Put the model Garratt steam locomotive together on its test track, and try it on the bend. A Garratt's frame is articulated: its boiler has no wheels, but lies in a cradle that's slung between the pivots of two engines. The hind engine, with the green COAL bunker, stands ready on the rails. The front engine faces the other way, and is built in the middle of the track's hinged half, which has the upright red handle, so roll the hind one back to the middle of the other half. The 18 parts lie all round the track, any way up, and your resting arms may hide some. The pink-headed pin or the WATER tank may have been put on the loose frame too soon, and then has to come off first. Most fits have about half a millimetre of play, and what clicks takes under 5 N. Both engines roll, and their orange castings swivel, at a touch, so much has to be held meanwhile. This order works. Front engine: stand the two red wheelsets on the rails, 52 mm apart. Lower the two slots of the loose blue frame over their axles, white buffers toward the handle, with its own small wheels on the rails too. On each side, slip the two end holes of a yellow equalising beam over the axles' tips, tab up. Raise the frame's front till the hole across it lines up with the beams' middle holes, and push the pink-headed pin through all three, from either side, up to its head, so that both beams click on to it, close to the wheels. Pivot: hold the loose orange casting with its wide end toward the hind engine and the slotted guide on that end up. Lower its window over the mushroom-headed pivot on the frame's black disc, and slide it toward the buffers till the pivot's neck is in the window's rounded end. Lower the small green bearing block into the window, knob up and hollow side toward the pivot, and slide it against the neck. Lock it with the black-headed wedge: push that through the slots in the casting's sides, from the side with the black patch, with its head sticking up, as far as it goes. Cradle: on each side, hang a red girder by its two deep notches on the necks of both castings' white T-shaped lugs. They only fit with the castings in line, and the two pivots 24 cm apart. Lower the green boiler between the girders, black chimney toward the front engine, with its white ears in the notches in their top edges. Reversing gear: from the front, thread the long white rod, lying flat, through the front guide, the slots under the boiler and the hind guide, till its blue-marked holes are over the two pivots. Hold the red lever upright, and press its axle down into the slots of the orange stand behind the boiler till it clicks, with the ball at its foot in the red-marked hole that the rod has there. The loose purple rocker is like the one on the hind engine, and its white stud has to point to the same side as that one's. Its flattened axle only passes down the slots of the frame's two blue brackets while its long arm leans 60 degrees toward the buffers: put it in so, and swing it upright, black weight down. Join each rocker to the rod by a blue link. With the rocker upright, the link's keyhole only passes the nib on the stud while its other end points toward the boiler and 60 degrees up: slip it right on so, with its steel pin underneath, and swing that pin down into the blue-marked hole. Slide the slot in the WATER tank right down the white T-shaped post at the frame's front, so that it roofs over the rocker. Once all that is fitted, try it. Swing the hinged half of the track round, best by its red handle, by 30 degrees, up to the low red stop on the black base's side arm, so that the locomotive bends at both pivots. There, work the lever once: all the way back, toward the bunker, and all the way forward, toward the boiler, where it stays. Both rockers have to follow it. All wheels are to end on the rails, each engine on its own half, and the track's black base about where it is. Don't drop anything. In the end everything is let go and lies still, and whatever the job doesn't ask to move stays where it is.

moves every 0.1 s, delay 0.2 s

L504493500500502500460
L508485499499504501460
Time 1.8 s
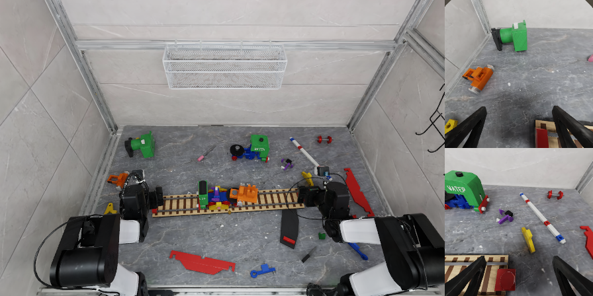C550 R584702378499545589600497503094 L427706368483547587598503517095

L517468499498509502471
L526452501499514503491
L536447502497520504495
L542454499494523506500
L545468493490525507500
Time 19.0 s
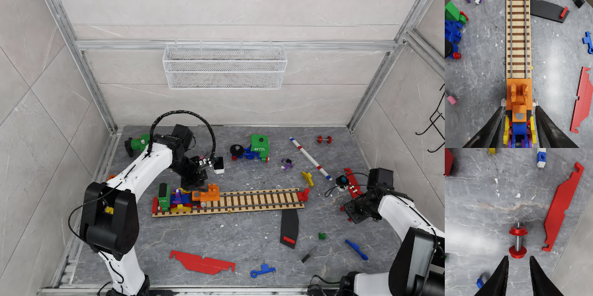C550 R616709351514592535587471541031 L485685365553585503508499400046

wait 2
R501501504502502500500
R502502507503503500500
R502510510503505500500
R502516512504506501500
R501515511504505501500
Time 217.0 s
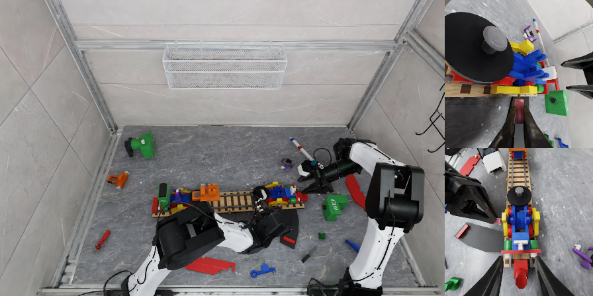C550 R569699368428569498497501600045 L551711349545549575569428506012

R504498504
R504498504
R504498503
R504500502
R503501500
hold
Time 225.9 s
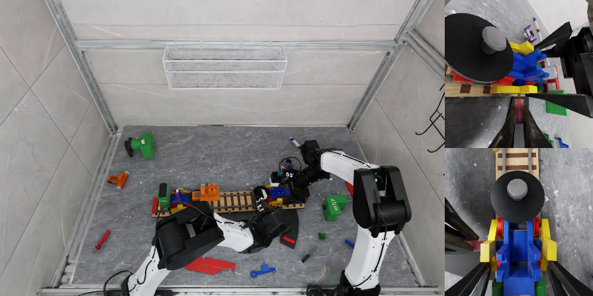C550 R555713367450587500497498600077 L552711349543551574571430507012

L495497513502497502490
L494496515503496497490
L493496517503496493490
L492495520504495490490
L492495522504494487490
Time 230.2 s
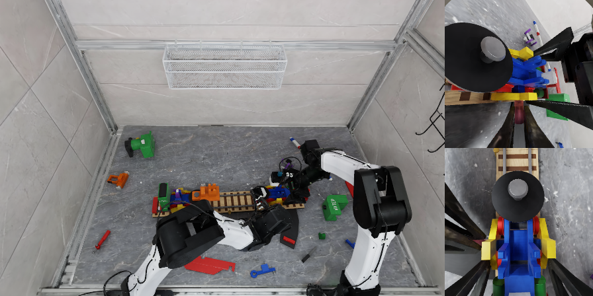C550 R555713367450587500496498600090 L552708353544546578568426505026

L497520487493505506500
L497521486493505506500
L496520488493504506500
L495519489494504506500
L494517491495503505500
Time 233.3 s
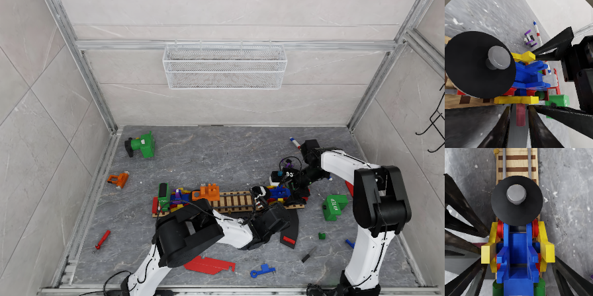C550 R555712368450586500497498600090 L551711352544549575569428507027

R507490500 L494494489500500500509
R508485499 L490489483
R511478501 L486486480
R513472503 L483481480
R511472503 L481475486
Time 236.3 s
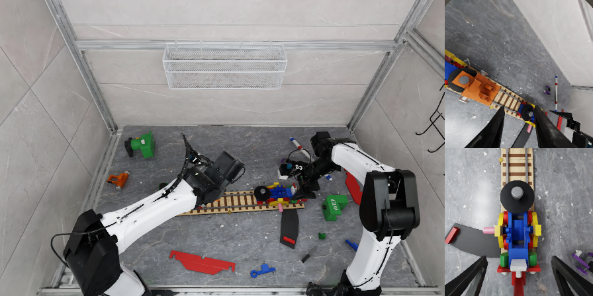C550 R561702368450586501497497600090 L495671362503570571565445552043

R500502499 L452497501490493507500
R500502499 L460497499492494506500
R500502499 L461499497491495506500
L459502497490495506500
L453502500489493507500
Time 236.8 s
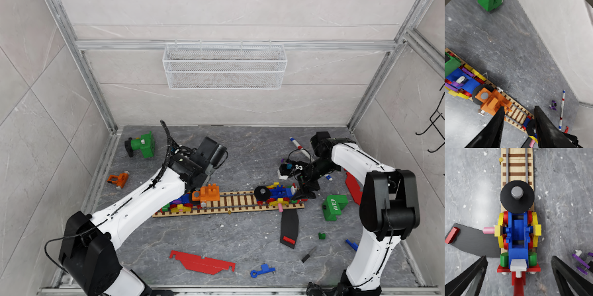C550 R561702368450587501497497600090 L483669366492575566561451563043

L461502498491495506500
L464506497490496506500
L462511497488495507500
L456512500487493507500
L464512499489495506500
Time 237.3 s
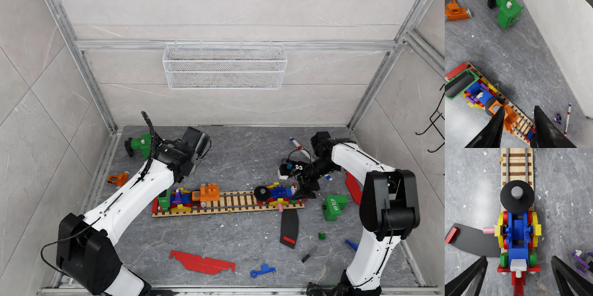C550 R561702368450587501497497600090 L469667369484578561555456571043

L465515497488496506500
L464516497488495506500
L458517500487493507500
L466515498488495506500
L467516497488495506500
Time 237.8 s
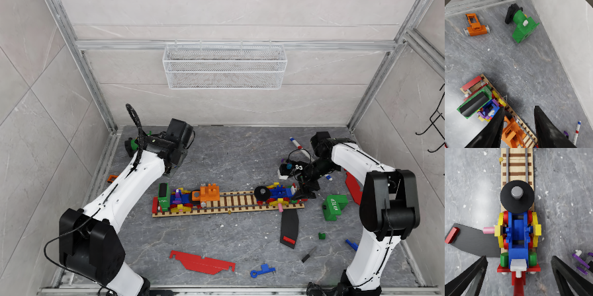C550 R561702368450587501497497600090 L454669374473581553548464580043

L464516497488495506500
L467515497489495505500
L462518497488494505500
L462520497488494505500
L458522499487493506500
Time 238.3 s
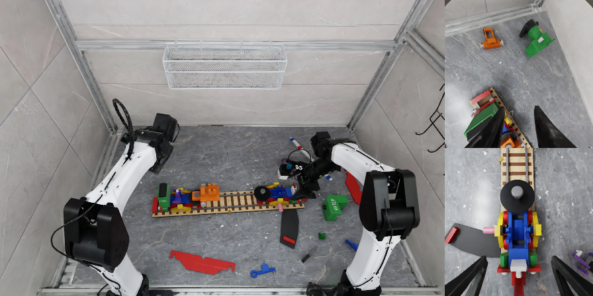C550 R561702368450587500497498600090 L442673377465583544541471587043

L468518496488495505500
L469519496489495505500
L466520496489494506500
L459524498488492506500
L466520496489494506500
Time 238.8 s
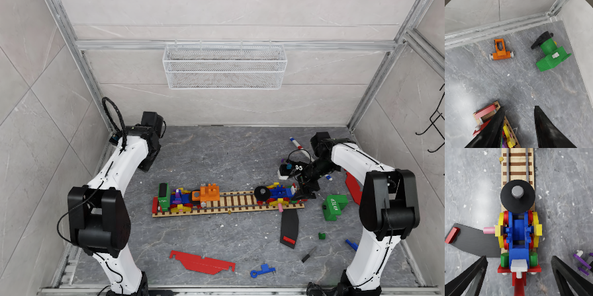C550 R561703368450587500497498600090 L431679381460585535534478592043

L468522496490495506500
L469523497490495506500
L465527500490493506500
L471523498491495505500
L474523495491495505500
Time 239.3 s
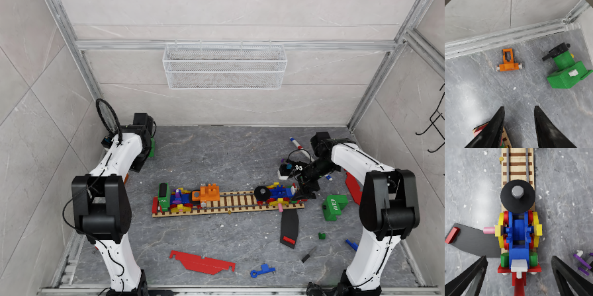C550 R561703368450587500497498600090 L419688385454585525526486596043

L479521494493497504500
L480522495493497504500
L481523493492497504500
L483521491492497504500
L487517490492498503500
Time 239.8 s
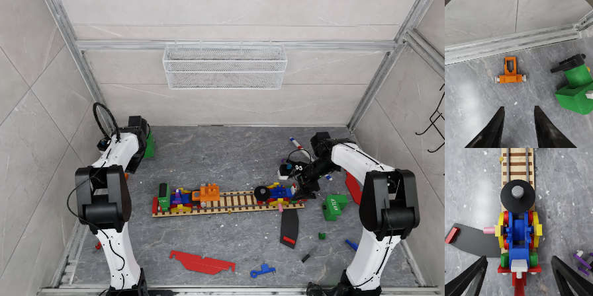C550 R561703368450587500497498600090 L412695387451585520520489597043

L489514490493498503500
L489513489493499503500
L489514489493499503500
L489515488492499503500
L489517487491498502500
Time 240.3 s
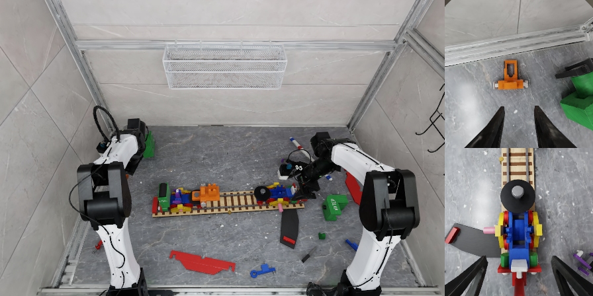C550 R561703368450587500497498600090 L410698388449584519519490598043

L491516486491498502500
L492513486492499502500
L493508486493499502500
L493506486493499502500
L494507485493499502500
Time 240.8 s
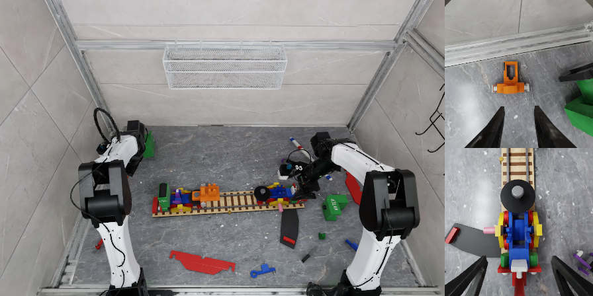C550 R561703368450587500497498600090 L409701389449584517518491598043

L494506485493499502500
L495507485493499502500
L497507487493500501500
L499507489494500501500
L500506492496500500500
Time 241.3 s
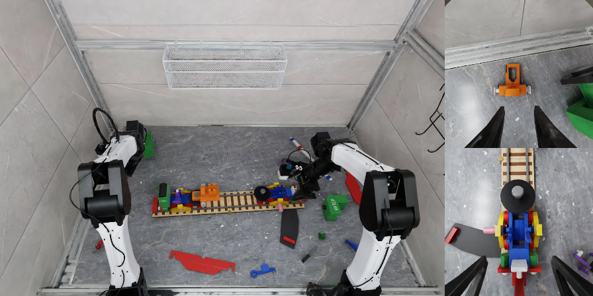C550 R561703368450587500497498600090 L407701387447584515517494598043

L500505495
L501503498
hold
hold
hold
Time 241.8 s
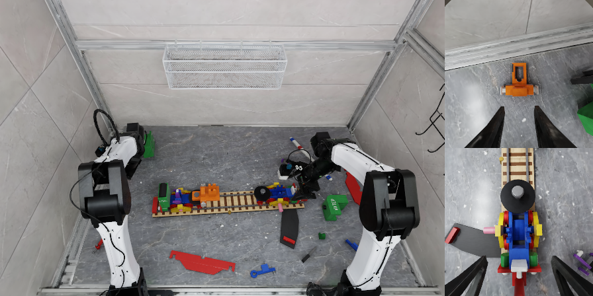C550 R561703368450587500497498600090 L407703385447584511517498598043

L499502503
L497504504501500501500
L493510506
L491513507
L492511507
L492510507
L494507508
L494507508503501500500
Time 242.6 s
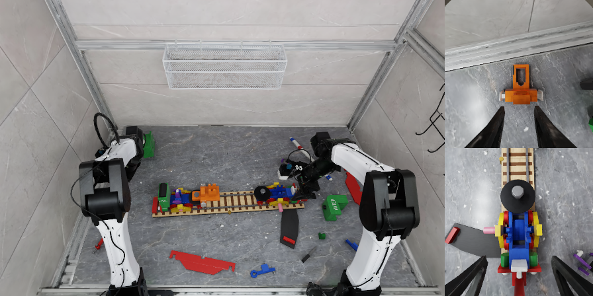C550 R561703368450587500497498600090 L404708385447584510517500599043

L494507507
L494507506
L495506506
L497504506
L499503505502500500500
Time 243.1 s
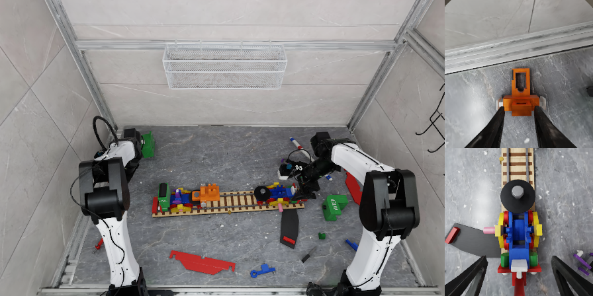C550 R561703368450587500497498600090 L402711385447584510517499599043

L499503504
L500502504
L500501504
L500499504
L500499504
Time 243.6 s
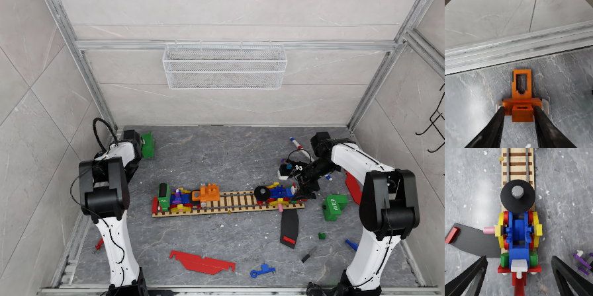C550 R561703368450587500497498600090 L402713385447584510517500598043

L500499504
L500499505
L500499504
L500499503
L500499502
hold
L501499501500499499478
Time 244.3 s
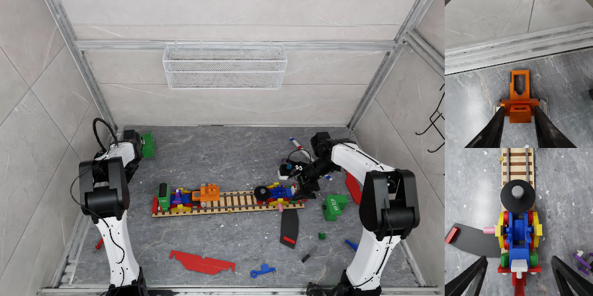C550 R561703368450587500497498600090 L401713386446584511517498598043

L501500501500499499477
L501500500500499499487
L501499500500499499495
L501500500500499499495
L501500500500500499495
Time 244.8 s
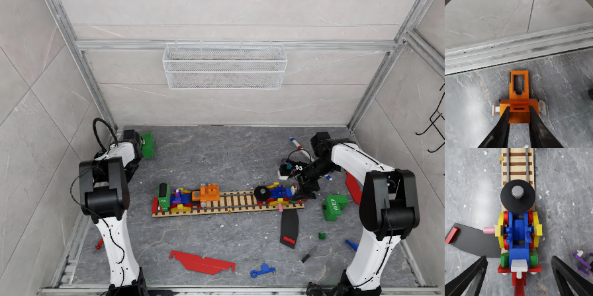C550 R561703368450587500497498600090 L401713386446584511517498599026

R507500502500502500500 L501497501500500499490
R515500504500504500500 L501495501
R525500506500508500500 L500489500
R532500508500510500500 L500484500
R530500507500509500500 L504472501501502500490
R526500506500508500500 L508461502502505501490
R515500504500505500500 L516451502503510501490
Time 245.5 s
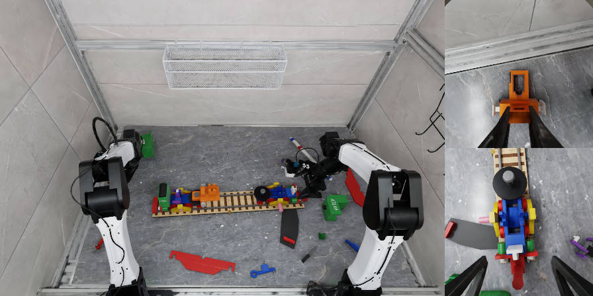C550 R570703370450587505506498600090 L402712385448585508517501599026

R507500503 L522443501505515501490
R502499502 L523443503506516502490
L527448502506518502490
L528458497503520502490
R501499502 L533465492501523501490
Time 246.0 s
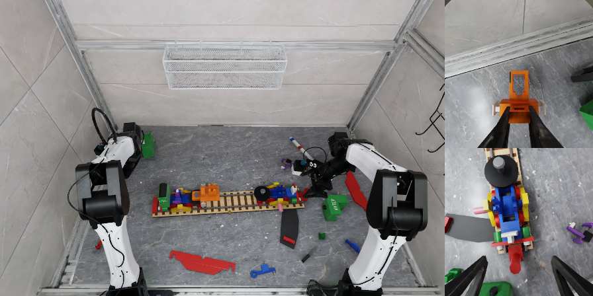C550 R573703371450587507510498599090 L407699385449584516528499596026

R501499502 L538463492502527501490
R501499502 L541461494503529501490
R501499502 L542460496505530501490
R501499502 L542462497505530501490
R501499502 L542466497505530501490
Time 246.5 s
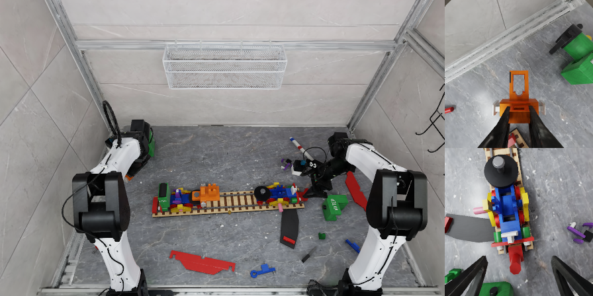C550 R573703371450587507510498599090 L420690382456585528555501584026

R501499501 L542468498505530501490
L542469498506530501490
L542470497506530501490
L543470497507530500490
L544471498507530500490
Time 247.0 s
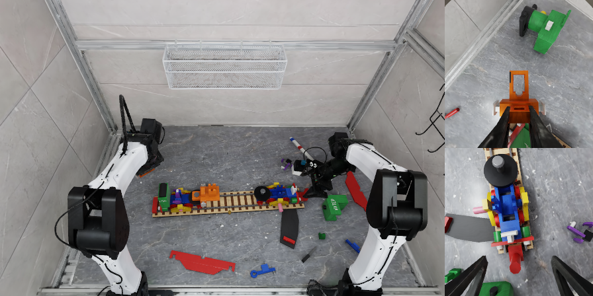C550 R573703371450587507511498599090 L434683379468586540580502560026

L544472498507530500490
L544473498507530499490
L544474497507530499490
L541475497508528499490
L539476496508526499490
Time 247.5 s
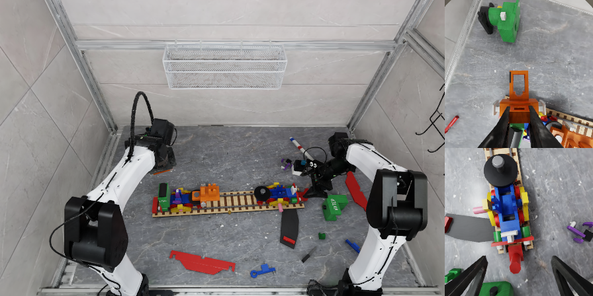C550 R573703371450587507511498599090 L448678377484587547595501530026

L540477496508527498490
L543477496508528498490
L546477496508530497490
L547476496509531497490
L547475497509531496490
